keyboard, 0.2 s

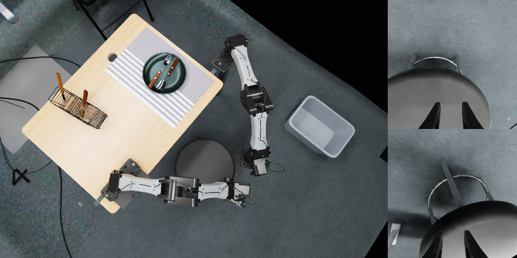R 263 1246 19, -15 98 -14, -23 -18 -96, 28. L 156 1203 -146, 7 97 -25, -59 -16 -79, 28. Camera 1712, 0 99 15, 100 0 0

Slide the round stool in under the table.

R> x1 L> d4 f9 s7 e2
